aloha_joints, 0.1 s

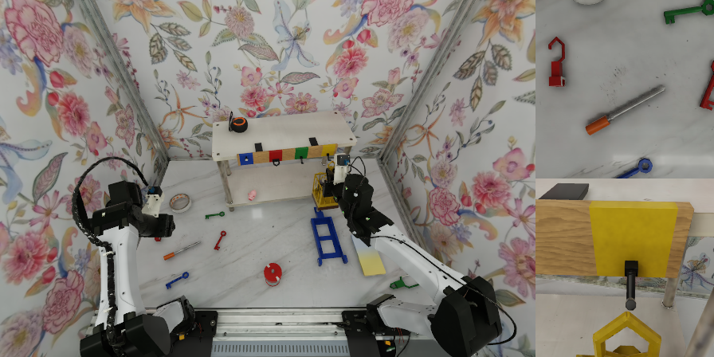R joints 24 72 52 8 16 3, 403 -178 294, 97 13 -20, 13 -99 0, 15. L joints 22 67 72 -73 9 20, 234 373 222, 41 0 -91, 0 -100 0, 66. Camera -110 31 878, 64 1 -77, 0 -100 -1
[0.377, 1.164, 1.258, -1.281, 0.155, 0.346, 0.71, 0.411, 1.254, 0.908, 0.146, 0.284, 0.046, 0.17]

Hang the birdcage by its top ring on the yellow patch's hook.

[0.377, 1.164, 1.258, -1.281, 0.155, 0.346, 0.71, 0.400, 1.286, 0.921, 0.194, 0.271, 0.041, 0.00]
